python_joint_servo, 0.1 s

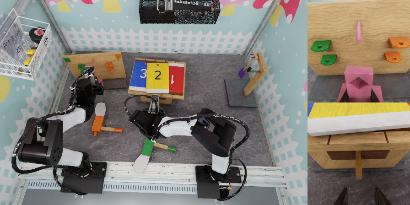R joints 64 107 58 -9 54 53, 295 -10 84, 86 -8 -51, -9 -100 0, 36. L joints -5 82 31 30 -12 -3, 409 302 151, 93 13 -35, 12 -99 -4, 22. Camera -139 -19 922, 48 2 -87, 4 -100 0
right.servo_j([1.118, 1.861, 1.006, -0.153, 0.949, 0.922])
right.gripper.move(0.036)
left.servo_j([-0.092, 1.425, 0.545, 0.515, -0.208, -0.044])
left.gripper.move(0.022)

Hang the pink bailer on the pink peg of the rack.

right.gripper.move(0.035)
left.servo_j([-0.089, 1.446, 0.568, 0.600, -0.204, -0.055])
left.gripper.move(0.000)
